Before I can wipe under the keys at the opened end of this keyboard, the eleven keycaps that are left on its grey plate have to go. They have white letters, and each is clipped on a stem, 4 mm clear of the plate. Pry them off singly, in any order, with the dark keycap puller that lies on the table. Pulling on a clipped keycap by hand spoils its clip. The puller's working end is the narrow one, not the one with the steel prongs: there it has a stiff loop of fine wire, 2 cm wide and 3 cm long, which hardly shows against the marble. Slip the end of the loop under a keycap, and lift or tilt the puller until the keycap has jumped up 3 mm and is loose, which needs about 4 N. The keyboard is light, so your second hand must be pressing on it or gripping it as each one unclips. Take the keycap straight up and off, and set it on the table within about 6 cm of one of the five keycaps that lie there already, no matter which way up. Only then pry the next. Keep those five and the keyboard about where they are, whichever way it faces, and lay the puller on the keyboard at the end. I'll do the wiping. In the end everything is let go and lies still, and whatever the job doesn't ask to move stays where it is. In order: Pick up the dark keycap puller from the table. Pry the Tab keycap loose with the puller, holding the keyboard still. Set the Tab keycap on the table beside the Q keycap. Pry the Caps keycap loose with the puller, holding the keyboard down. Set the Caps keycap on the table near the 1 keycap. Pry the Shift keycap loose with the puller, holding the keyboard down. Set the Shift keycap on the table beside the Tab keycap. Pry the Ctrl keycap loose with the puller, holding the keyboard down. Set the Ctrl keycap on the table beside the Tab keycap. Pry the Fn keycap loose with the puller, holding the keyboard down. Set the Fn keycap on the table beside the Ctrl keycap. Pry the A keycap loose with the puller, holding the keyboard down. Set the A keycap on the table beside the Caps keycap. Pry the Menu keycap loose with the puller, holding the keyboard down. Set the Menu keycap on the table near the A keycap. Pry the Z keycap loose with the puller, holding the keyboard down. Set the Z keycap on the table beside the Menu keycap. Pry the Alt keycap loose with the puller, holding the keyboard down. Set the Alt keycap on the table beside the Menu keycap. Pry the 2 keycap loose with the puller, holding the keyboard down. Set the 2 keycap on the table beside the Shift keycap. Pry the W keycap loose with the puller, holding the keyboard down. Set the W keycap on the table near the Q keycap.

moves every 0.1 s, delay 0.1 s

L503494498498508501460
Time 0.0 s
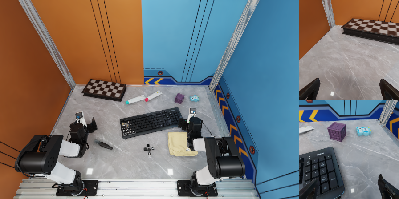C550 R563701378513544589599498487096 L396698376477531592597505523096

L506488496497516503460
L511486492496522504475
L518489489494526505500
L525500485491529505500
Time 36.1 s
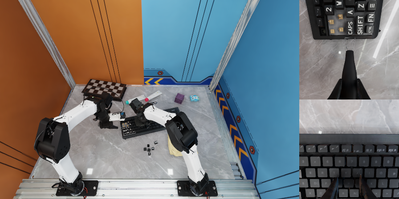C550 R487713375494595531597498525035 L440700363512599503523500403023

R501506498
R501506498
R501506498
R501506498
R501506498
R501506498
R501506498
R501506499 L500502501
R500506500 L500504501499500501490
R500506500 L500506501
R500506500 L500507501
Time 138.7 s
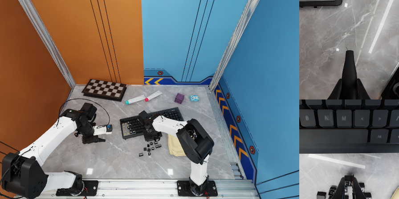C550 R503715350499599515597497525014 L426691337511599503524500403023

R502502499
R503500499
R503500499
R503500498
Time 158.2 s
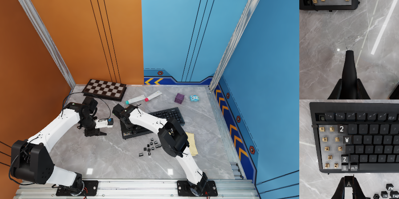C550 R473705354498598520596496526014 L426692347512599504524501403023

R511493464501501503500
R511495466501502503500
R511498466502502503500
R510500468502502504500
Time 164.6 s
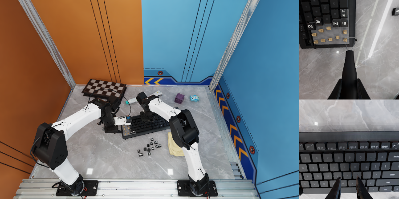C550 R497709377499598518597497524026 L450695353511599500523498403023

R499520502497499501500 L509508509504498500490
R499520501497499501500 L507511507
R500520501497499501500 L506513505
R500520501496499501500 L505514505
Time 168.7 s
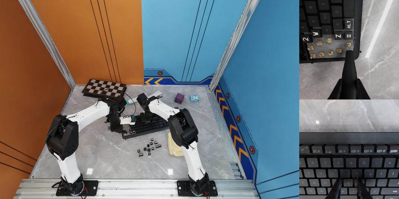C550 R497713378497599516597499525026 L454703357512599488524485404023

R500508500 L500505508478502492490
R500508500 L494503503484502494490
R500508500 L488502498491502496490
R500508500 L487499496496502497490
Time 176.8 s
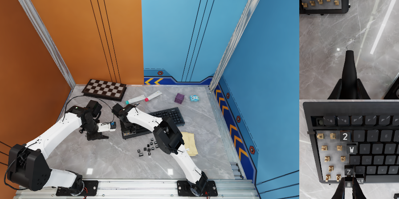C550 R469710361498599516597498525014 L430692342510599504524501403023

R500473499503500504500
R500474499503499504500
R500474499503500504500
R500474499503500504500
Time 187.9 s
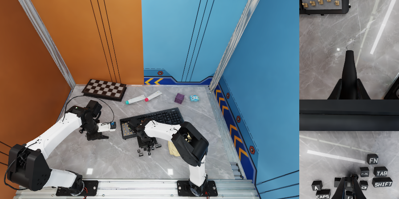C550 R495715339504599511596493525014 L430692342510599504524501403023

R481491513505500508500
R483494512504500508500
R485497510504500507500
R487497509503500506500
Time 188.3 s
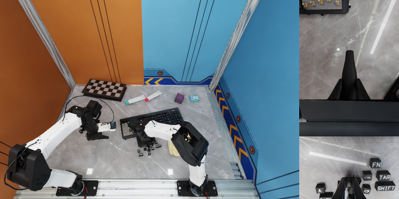C550 R494715340502599513597495525014 L430692342510599504524501403023

R487499509503500506500
R487501509503500506500
R487501509503500506500
R487500509503500506500
R487500509503500506500
R487500509503500506500
R487501509503500506500
R487500509503500506500
R487501509503500506500
R487500509503500506500
R487500509503500506500
R487500509503500506500
R487501509503500506500
R487500509503500506500
R487500509503500506500
R494488504502500503500
R500476500500500500500
R500471500
R498466502
R488469509504500506500
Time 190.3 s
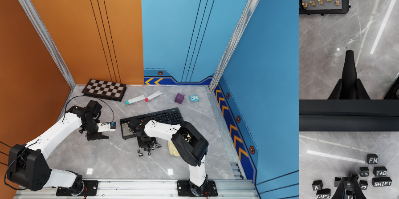C550 R496714338507599510596491525014 L430692342510599504524501403023

R483474513506500509500
R480478515507500511500
R478479516507500511500
R478480516507500511500
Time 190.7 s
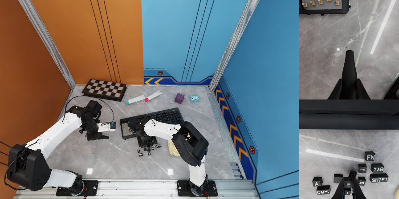C550 R496713339506599510596491525014 L430692342510599504524501403023

R479483515507500511500
R481486514506500510500
R483488512506500509500
R485488510505500508500
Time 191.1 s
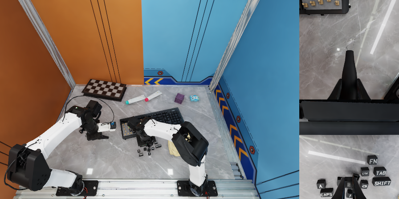C550 R494713340504599512597493525014 L430692342510599504524501403023

R487488509504500508500
R487487509504500507500
R487486508504500507500
R487486508504500507500
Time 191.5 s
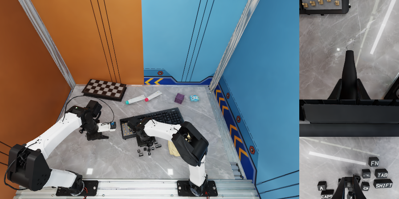C550 R494714340503599513597494525014 L430692342510599504524501403023

R487486508503500507500
R488486508503500506500
R490487507503500506500
R491487506503500505500
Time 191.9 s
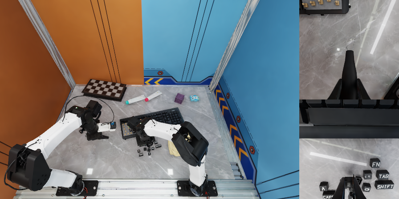C550 R492713341501599514597496525014 L430692342510599504524501403023

R493490505502500504500
R496494503
hold
R502502499
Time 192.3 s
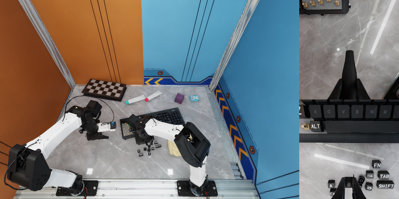C550 R490710343496599516597499525014 L430692342510599504524501403023

R502502499
R502502499
R502502499
R502502499
R502502499
R502502499
R501502499
R501502499
R501506499
R501510499498500498500
R501512499498500498500
R501515499498500497500
R501517499498500497500
R501516499498500497500
R501515499498500497500
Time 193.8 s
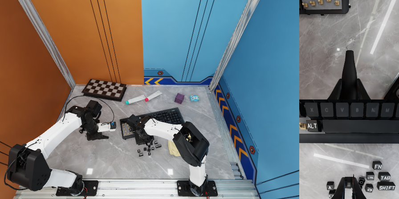C550 R490712343498599515597498525014 L430692342510599504524501403023

R501516499498500497500
R501514499498500498500
R500512500
R501510500
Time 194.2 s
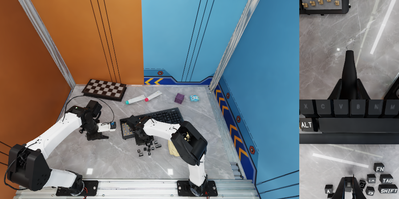C550 R490714343499599514597498525014 L430692342510599504524501403023

R501509499
R501509499
R501509498
R501508498
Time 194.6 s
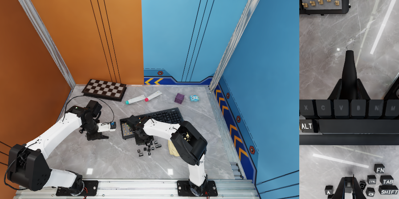C550 R490714343499599514597498525014 L430692342510599504524501403023

R501506499
R501503499
R501502499
R501501499
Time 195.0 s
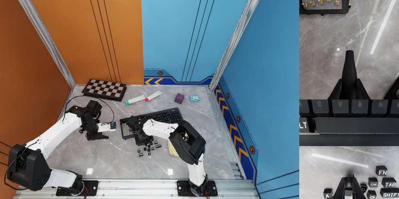C550 R490716343499599513597497525014 L430692342510599504524501403023

hold
hold
hold
R500499499500500500514
R500497500501500500512
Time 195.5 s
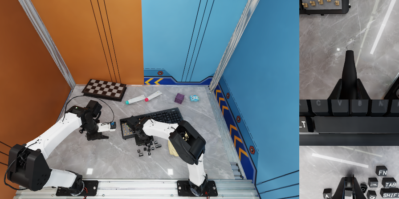C550 R490716343499599513597497525018 L430692342510599504524501403023

R497483502504500504507
R495468504507500507500
R492453507510500510500
R492455507509500510500
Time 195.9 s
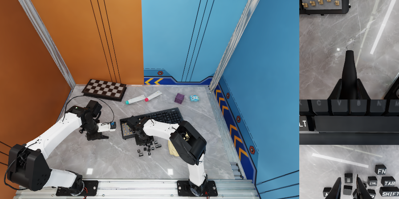C550 R490712343497599516597499525026 L430692342510599504524501403023

R496454512507500507500
R501455517503500503500
R501461516
R505467526501500501500
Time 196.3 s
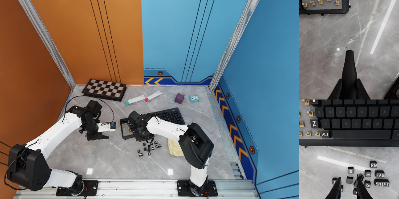C550 R489701348491597521597504524026 L430692342510599504524501403023

R510479529499499498500
R512485531498499497500
R512494535498498497500
R512500534497497497500
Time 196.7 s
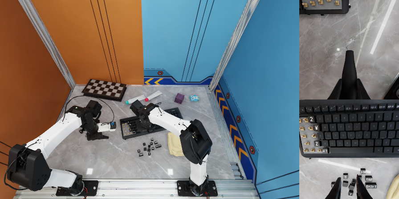C550 R493697358493598520597502523026 L430692342510599504524501403023

R509501532498497498500
R508505534498498498500
R508508534498497498500
R506508531499497498500
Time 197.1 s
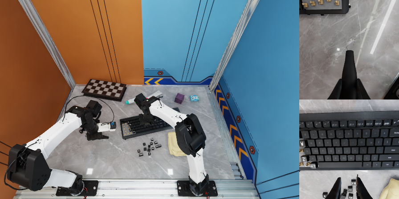C550 R496701369496599516597500523026 L430692342510599504524501403023

R506515526
R505520521
R500517515 L511499510
R497514512 L522499520
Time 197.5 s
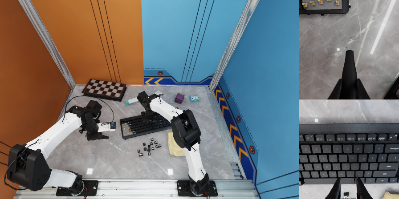C550 R499708375499599514597498524026 L430692342510599504524501403023

R496507508502499502500 L521498520
R496505505 L525499525
R497506504 L527500526
R498507503 L528500528
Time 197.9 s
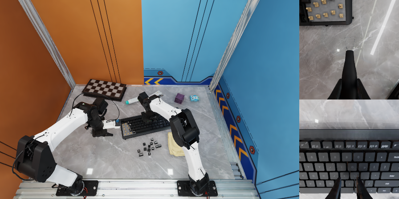C550 R499710377498599515597498525026 L438692348510599503522500402023

R499507502 L528505527
R499507502 L524507525
R498506503 L522507523
R498505503 L519506521
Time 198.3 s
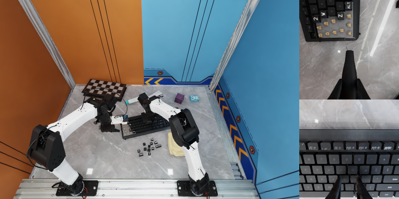C550 R499712377498599515597498525026 L447694355510599502522500402023

R499504502 L514504516
R499504502 L509506513
R499504502 L507509510
R499505502 L506511509
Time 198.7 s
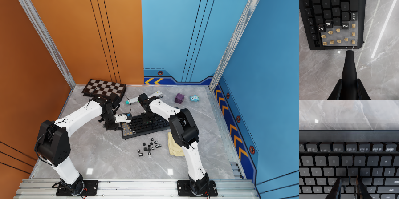C550 R499713377498599515597498525026 L450695357510599503523500403023

R499505502 L505512507
R499506502 L504512506
R499507502 L503514505
R499508502 L503516503
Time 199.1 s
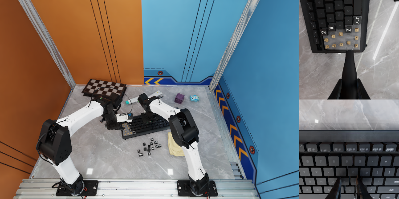C550 R499713377498599515597498525026 L451697359511599504523502403023

R499508502 L502514502
R499508502 L501511501
R499508502 L500508501
R499508501 L500508501
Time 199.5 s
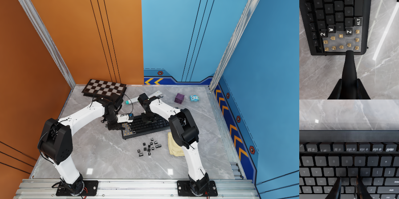C550 R499713377498599515597499525026 L452698359511599504523502403023

R499508501 L500508500
R499508501 L499508500
R499508501 L499507500
R499508501 L499504500
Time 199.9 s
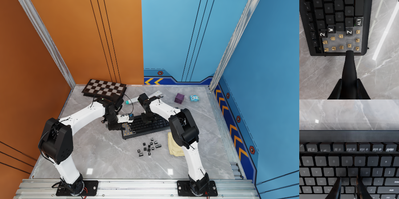C550 R499713377497599515597499525026 L452700359510599504524501403023

R499508501
R499508501
R499508501
R499508501
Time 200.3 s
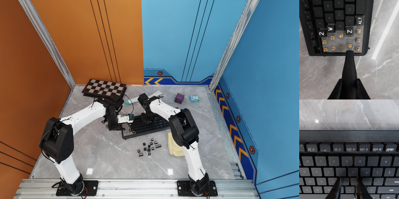C550 R499713377497599515597499525026 L452700360510599504524501403023

R499508501
R499508500 L501502500
R500508500 L501503501499501500490
R500508500 L501505501
R500508500 L501507501498501501490
R500508500 L501506501
R500508499 L501506502
